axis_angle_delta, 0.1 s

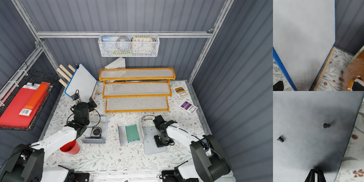R 181 -226 17, -3 -1 -100, 20 -98 0, 5. L 407 269 190, 92 29 -28, 35 -91 21, 92. Camera -79 -46 880, 63 -3 -77, -3 -100 1

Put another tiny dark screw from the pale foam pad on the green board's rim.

right position: 1.8 1.1 3.6; rotation: -0.87 -0.48 -0.11 6.1; gripper: 0.2
left position: 0.0 0.0 0.0
